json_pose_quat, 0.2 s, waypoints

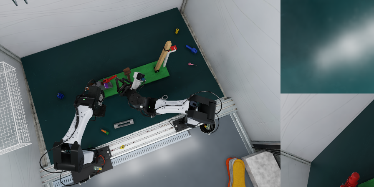R 326 8 206, 95 28 -13, 6 -56 -83, 52. L 230 188 62, -1 1 -100, -46 -89 -1, 6. Camera 9 12 1093, 23 -8 -97, -34 -94 0
{"right": {"position": [0.326, 0.008, 0.206], "rotation": [0.394, -0.705, 0.256, -0.531], "gripper": 0.052}, "left": {"position": [0.230, 0.188, 0.062], "rotation": [0.005, -0.971, 0.238, 0.008], "gripper": 0.006}}

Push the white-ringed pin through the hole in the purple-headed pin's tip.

{"right": {"rotation": [0.391, -0.705, 0.261, -0.531]}, "left": {"position": [0.228, 0.192, 0.066], "rotation": [-0.017, -0.999, -0.038, 0.018], "gripper": 0.000}}
